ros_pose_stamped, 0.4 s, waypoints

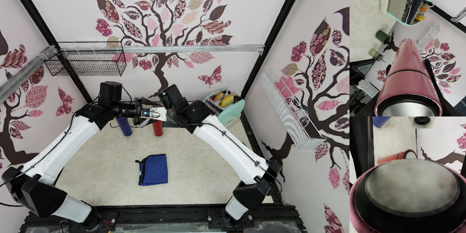R 358 -35 326, 68 26 -68, 72 -9 69, 64. L 341 14 349, 17 -93 -33, 59 -17 78, 63. Camera -58 -56 798, 64 -1 -77, -2 -100 0
right_pose: {position: {x: 0.3576, y: -0.0354, z: 0.3258}, orientation: {x: 0.644, y: 0.653, z: 0.363, w: 0.166}}
right_gripper: {position: 0.0644}
left_pose: {position: {x: 0.3405, y: 0.0139, z: 0.3489}, orientation: {x: 0.757, y: 0.305, z: -0.117, w: 0.565}}
left_gripper: {position: 0.0627}

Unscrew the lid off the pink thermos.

right_pose: {position: {x: 0.3584, y: -0.0341, z: 0.3253}, orientation: {x: 0.645, y: 0.650, z: 0.367, w: 0.164}}
right_gripper: {position: 0.0910}
left_pose: {position: {x: 0.3436, y: 0.0141, z: 0.3453}, orientation: {x: 0.755, y: 0.321, z: -0.112, w: 0.560}}
left_gripper: {position: 0.0222}
